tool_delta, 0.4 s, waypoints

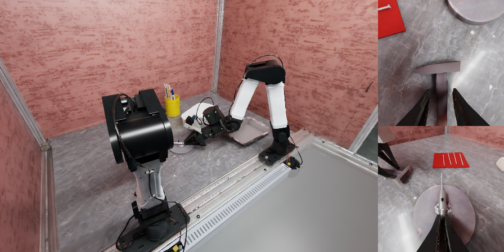R -11 534 671, -86 51 0, 1 0 100, 11. L -158 538 505, 11 91 39, 97 -1 -25, 43. Camera 561, 0 55 84, 100 0 0

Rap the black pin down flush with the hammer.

R500500500500500500489 L498500505499500501496
